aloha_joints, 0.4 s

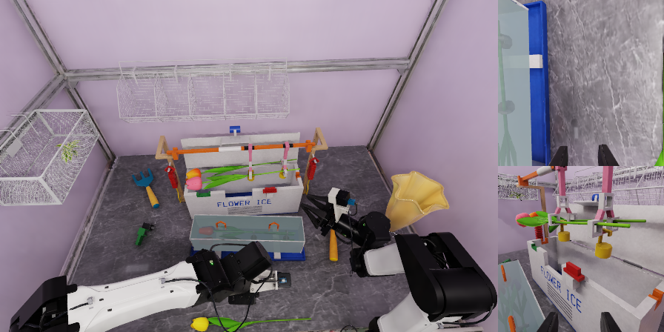R joints 0 95 21 82 -52 6, 344 -177 187, 62 78 9, 78 -62 0, 35. L joints -65 86 59 -38 -6 33, 162 -7 106, 27 -34 -90, -95 6 -30, 26. Camera -62 11 809, 67 -3 -74, -5 -100 -1
[-1.133, 1.494, 1.032, -0.658, -0.113, 0.567, 0.28, -0.001, 1.657, 0.364, 1.436, -0.901, 0.109, 0.38]

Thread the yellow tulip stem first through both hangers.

[-1.199, 1.494, 1.050, -0.872, 0.020, 0.396, 0.28, -0.001, 1.657, 0.364, 1.436, -0.901, 0.109, 0.39]
